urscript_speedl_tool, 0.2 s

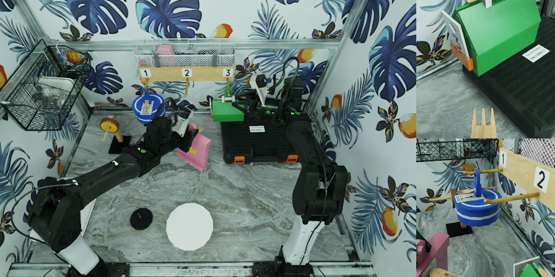R 101 555 613, -94 8 33, 33 -2 94, 35. L -59 646 559, 55 36 75, 80 1 -60, 31. Camera 898, 0 78 63, 100 0 0

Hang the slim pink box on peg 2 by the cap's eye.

speedl(in_tool([-0.002, -0.001, -0.001, 0.01, 0.00, 0.01]), a=5) # right
rq_move(156) # right
speedl(in_tool([0.009, -0.065, 0.013, 0.72, -0.02, -0.18]), a=5) # left
rq_move(190) # left
